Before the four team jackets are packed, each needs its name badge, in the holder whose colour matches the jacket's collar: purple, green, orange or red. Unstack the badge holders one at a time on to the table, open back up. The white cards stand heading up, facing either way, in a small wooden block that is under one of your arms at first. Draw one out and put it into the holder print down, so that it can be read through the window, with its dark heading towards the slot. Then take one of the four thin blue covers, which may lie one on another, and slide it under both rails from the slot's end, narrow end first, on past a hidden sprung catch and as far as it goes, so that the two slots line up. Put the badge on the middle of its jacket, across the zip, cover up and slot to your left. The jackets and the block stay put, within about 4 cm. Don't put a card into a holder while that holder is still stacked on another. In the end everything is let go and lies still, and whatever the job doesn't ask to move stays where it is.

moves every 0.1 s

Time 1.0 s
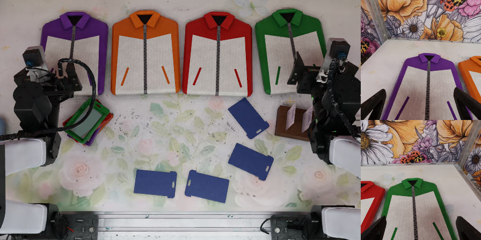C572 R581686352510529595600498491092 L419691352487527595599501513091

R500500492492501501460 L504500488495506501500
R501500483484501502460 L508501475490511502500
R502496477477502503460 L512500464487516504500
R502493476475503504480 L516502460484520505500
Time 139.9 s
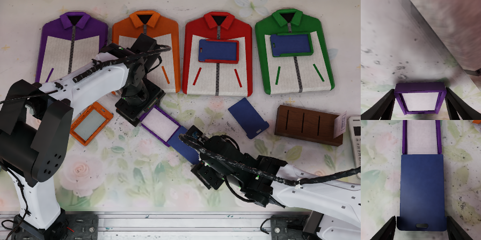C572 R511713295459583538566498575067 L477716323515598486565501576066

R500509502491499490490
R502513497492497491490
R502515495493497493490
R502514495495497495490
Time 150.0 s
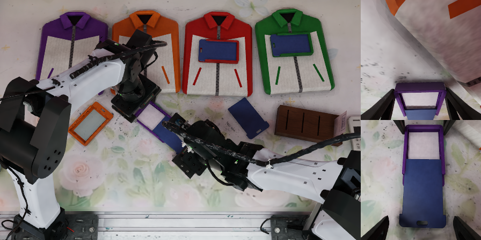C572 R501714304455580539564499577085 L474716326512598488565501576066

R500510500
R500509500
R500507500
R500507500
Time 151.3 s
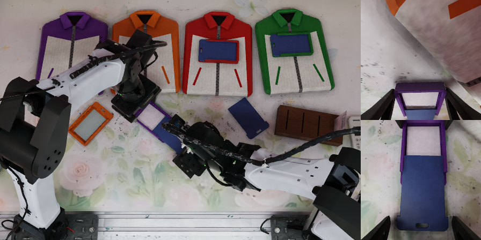C572 R501717304456581539564498577081 L474716326512598488565501576066

R500500500499500500493
R500500500499500500493
R500500500500500500493
R500500500500500500493
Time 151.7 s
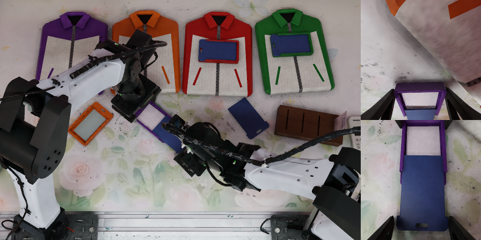C572 R501717304456581539564498576070 L474716326512598488565501576066

R500500500499500500493
R500500500499500500493
R500500500500500500493
R500500500500500500495
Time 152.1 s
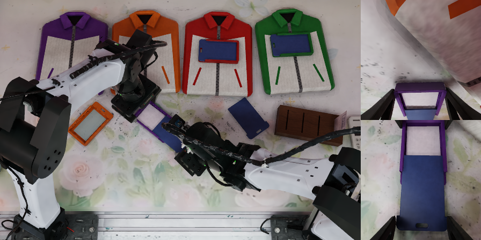C572 R501717304456581539564498576067 L474716326512598488565501576066

R500500500500500500495
R500499500500500500506
R500497500
R500496500
R500495500
R500495500
R500495500
R500495500
R500495500
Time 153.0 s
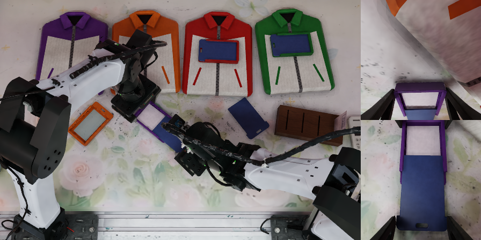C572 R501717304456581539564498576067 L474716326512599488565501576066

R500495500
R499496500
R498496501
R497496501
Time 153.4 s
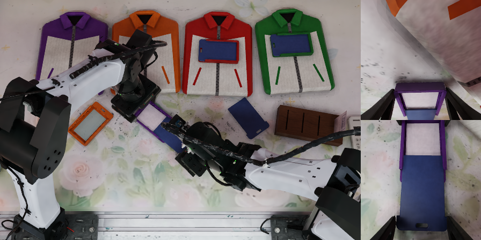C572 R502717303457582539564498576067 L474716326512599488565501576066

R497496502
R497496502
R497497502
R497497501
R498497501
R498498501
R498498501
R498498501
R498498501
R498498501
R498498501
R498498501
R498498501
R498498501
R498498501
R498498501499500500500
R498497501499500499500
R497497502498500498500
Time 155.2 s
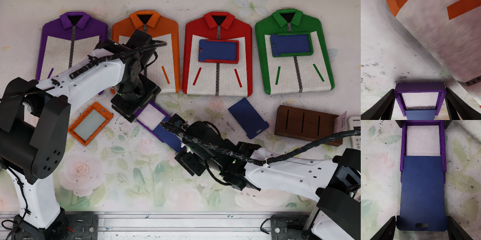C572 R501716304457581539564498576067 L474716326512599488565501576066

R498497502497500497500
R497500503497500497500
R498503503497500497500
R498504504498500498500
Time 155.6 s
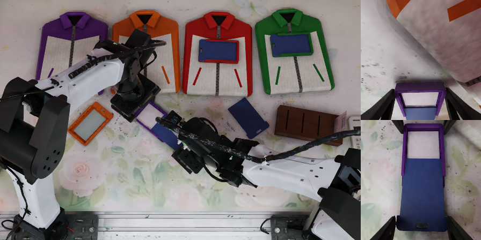C572 R500714305458582538565498576067 L474716326513598488565501576066

R498505503
R498506502
R498505502
R499505502
R499505502
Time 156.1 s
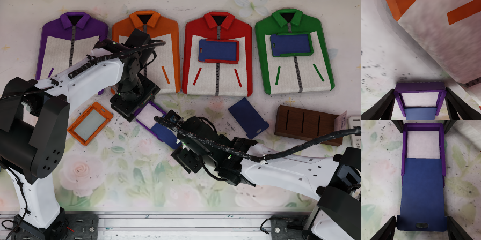C572 R500714305458583538565498576067 L473716327512599488565501576066

R499505501
R500504501
R500503500 L502501499
R501502500 L503500499
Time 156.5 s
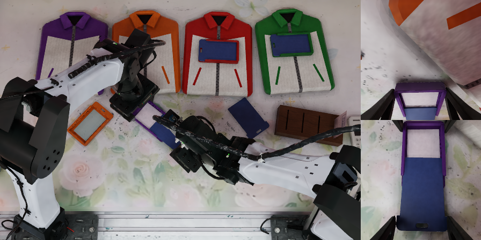C572 R499715305458583537564498576067 L473716327511599489565501576066

R501502500 L503500499
R501502499 L503500499
R501502499 L503501499
R501502499 L502501499
R501502499 L502500499
R501502499 L502500499
